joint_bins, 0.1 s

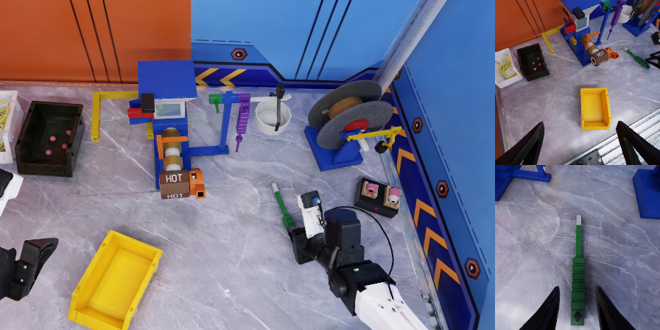R joints 7 63 24 -7 -4 -6, 290 -255 64, 68 16 -72, 24 -97 2, 43. L joints -20 57 90 -79 4 4, 197 220 340, 62 -29 -73, -43 -90 0, 86. Camera 6 2 847, 50 -16 -85, -9 -99 14

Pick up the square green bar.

128 128 128 128 128 128 118 128 128 128 128 128 128 232
